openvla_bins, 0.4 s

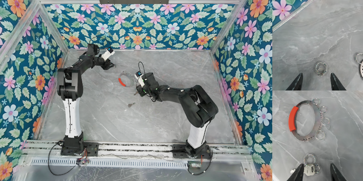R 26 -24 969, -40 -14 91, 81 -51 28, 42. L -180 -197 1072, 54 -6 84, 65 66 -37, 45. Camera 879, -2 -49 -87

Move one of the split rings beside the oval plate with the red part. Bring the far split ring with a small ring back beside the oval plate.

126 129 129 127 128 126 114 129 127 130 128 128 131 123
